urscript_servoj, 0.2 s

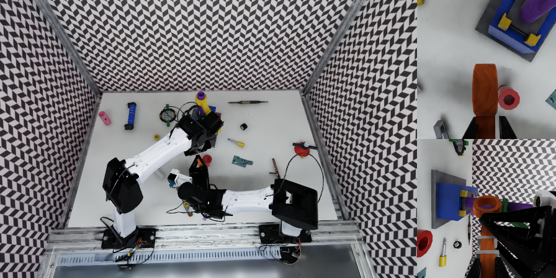R joints 75 100 52 20 70 -66, 255 31 171, 98 4 -17, 17 8 98, 14. L joints -46 109 102 -72 -16 -63, 311 44 164, 32 6 -95, 30 -95 4, 21. Camera -92 19 943, 49 -3 -87, -3 -100 2
servoj([1.3077, 1.7506, 0.8999, 0.3465, 1.2258, -1.1606]) # right
rq_move(218) # right
servoj([-0.8082, 1.9048, 1.7737, -1.2486, -0.2817, -1.1059]) # left
rq_move(199) # left

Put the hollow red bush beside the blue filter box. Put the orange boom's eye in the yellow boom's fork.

rq_move(255) # right
servoj([-0.8078, 1.9115, 1.7808, -1.2533, -0.2850, -1.1073]) # left
rq_move(159) # left
